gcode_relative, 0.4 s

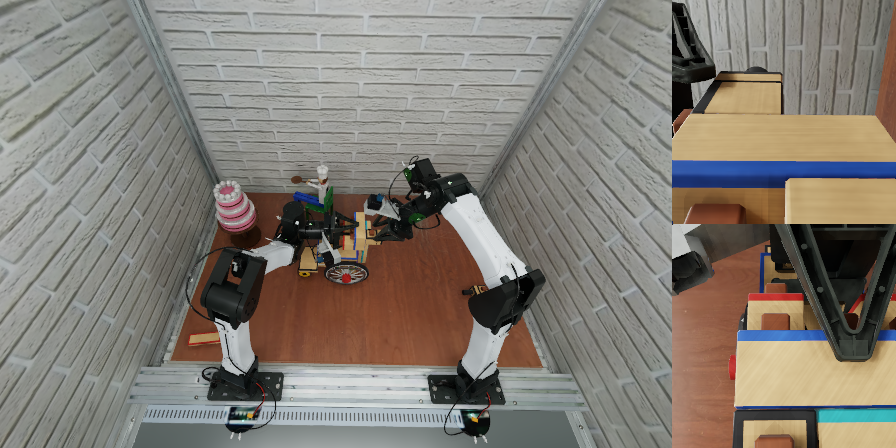R 342 -52 277, 3 66 -75, 100 -2 3, 45. L 372 9 235, -1 -100 2, 0 -2 -100, 63. Camera -115 67 889, 62 0 -79, 1 -100 1

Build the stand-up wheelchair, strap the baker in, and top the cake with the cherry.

T1 G91 G1 X-2.6 Y-22.3 Z9.9 A-1.9 B1.5 C-10.5 S45.3
T2 G91 G1 X0.0 Y0.0 Z0.0 A0.0 B0.0 C0.0 S22.3
